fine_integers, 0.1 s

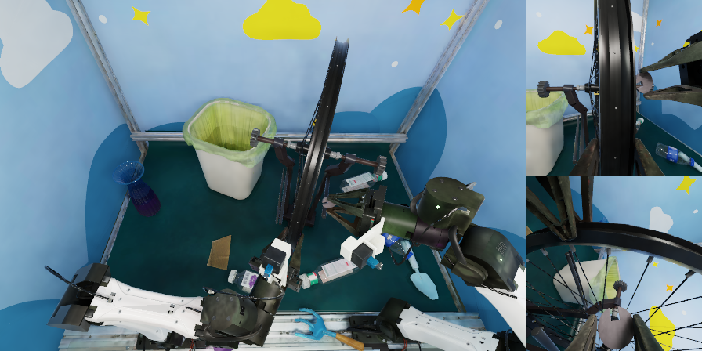R 168 -78 431, 45 86 -24, 22 15 96, 32. L 119 5 389, 87 -46 18, -47 -88 5, 30. Camera -101 86 870, 61 -4 -79, -3 -100 3
16825,-7822,43105,6959,22088,17866,3166,11916,516,38901,17478,-3828,20617,2955

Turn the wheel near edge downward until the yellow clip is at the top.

16800,-7816,43112,6937,22095,17870,2742,12364,256,32607,17315,-4239,20849,2597
